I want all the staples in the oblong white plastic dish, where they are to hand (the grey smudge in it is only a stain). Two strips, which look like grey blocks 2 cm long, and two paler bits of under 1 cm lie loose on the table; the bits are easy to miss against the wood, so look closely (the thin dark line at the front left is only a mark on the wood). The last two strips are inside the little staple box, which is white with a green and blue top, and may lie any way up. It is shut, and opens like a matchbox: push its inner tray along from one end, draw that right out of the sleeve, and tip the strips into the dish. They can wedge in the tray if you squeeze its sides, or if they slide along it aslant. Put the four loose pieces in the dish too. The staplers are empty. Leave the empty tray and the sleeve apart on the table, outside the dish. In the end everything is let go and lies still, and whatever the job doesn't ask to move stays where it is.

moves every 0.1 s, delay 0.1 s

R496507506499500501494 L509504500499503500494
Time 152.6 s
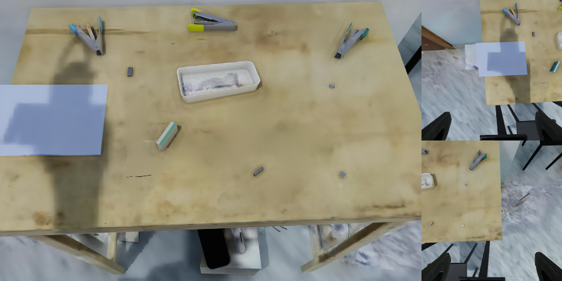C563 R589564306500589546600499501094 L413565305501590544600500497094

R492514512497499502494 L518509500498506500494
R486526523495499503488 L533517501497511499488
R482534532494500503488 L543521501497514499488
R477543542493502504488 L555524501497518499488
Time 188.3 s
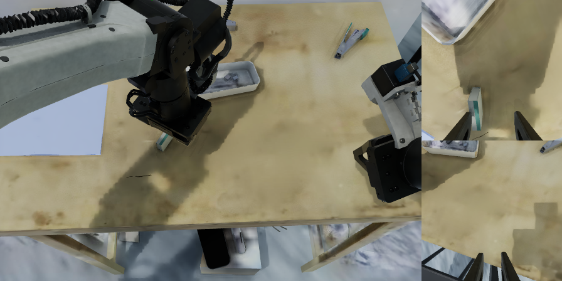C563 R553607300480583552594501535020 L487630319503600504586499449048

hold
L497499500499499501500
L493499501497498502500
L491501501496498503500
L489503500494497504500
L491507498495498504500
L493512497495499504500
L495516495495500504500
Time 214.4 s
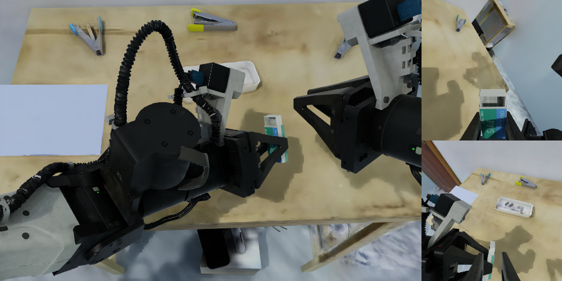C563 R526581304440556557578526557020 L523601300584532545554437444026

R503519482475491490500 L484505519545501530500
R499524484480493492500 L483505520544501529500
R498528485484494494500 L482504521543500529500
R499526486488496495500 L482504521537498525500
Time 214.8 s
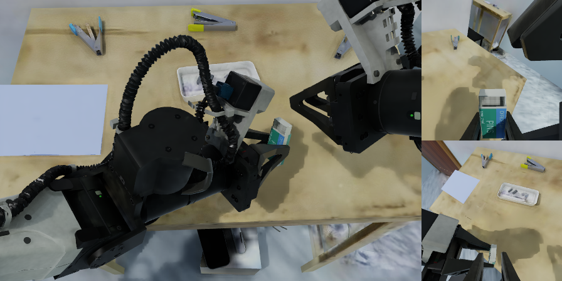C563 R525582305441566546577529557020 L523601300583532546554472421026

R498521488491496496500 L482503521532496522500
R500517487493497497500 L482503520523493515500
R501515487493497497500 L482503521515491510500
R501514487494497497500 L483502520510489507500
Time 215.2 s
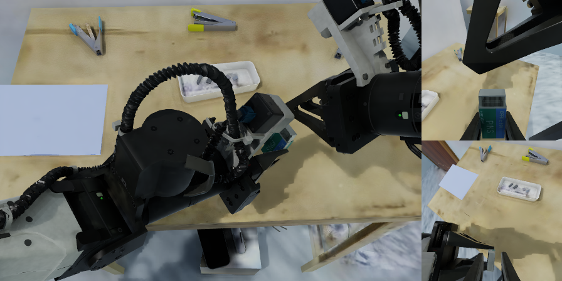C563 R525585305442569544577530556020 L523601300582533547549502413026

R501514487494497497500 L483502520507488505500
R501514488494497497500 L483502520506488504500
R502514488494497497500 L483502520505488503500
R502514488494498497500 L484501519504488502500
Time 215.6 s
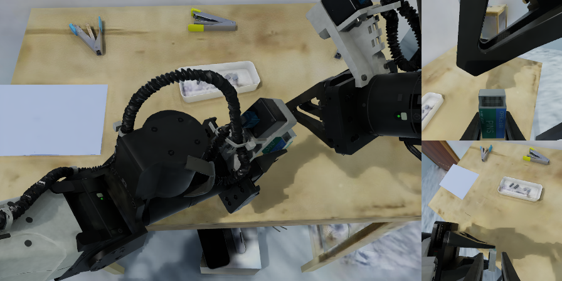C563 R524585305442569543577530556020 L523601300581533549549507413026

R502513489494498498500 L487500516503490501500
R502510491495498498500 L490497514503492500500
R502505495497499499500 L493495511502494499500
R501502498 L496495507502496499500
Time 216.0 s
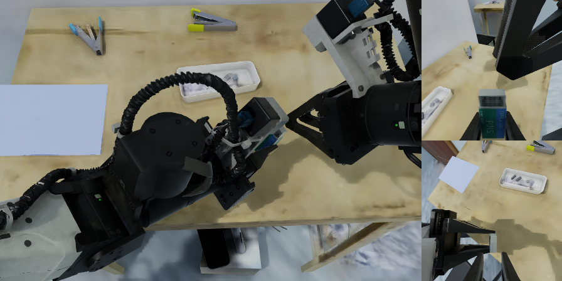C563 R525588302442572539577531556020 L520603303576535554554511417026

L499495503
L501495501
L502495499
L502496499
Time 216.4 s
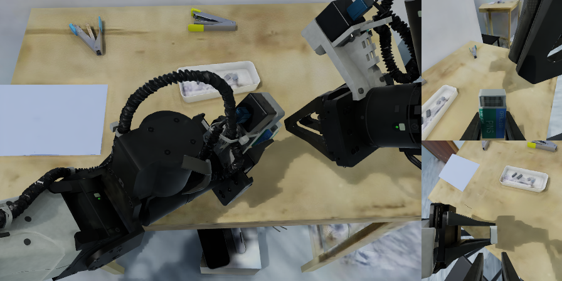C563 R525588302442572538576531556020 L519603305575534557557512419026

L502497499
L501498499
L501498498
L501498499
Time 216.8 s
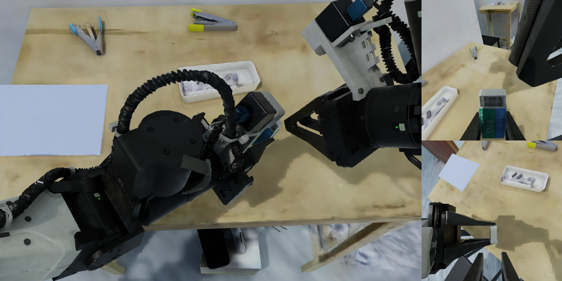C563 R525588301442572538576531556020 L519602305575533557557512419026

hold
R499501502500500500510
R498503503500500500510
R496506504500500500506
R495507505
R493507507
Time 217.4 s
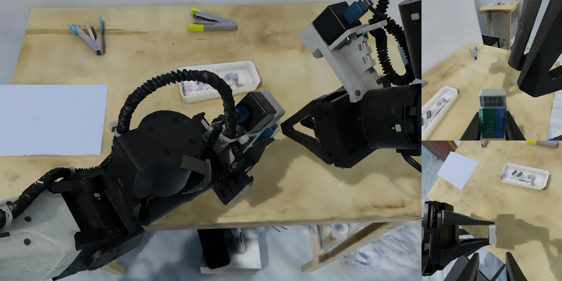C563 R525591301443574536577532556030 L519602305575533557557512419026

R490504509503500502500
R489502511504501502500
R489500512504501502500
R491499512505502502500
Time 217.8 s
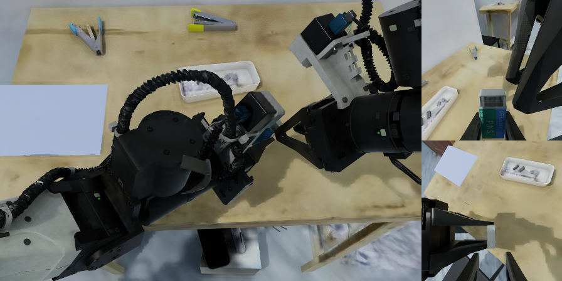C563 R523594302443575535576532556030 L519602305575533557557512419026

R493499511504502502500
R495497510504503502500
R496495510504503502500
R496495509504503502500
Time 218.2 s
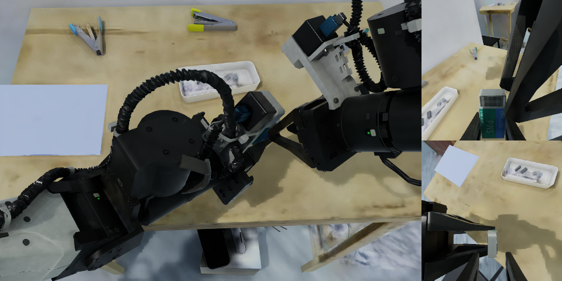C563 R522595302443574535576532557030 L519602305575533558557512419026

R497495509504503502500
R497496508503503501500
R498496507503503501500
R499497505
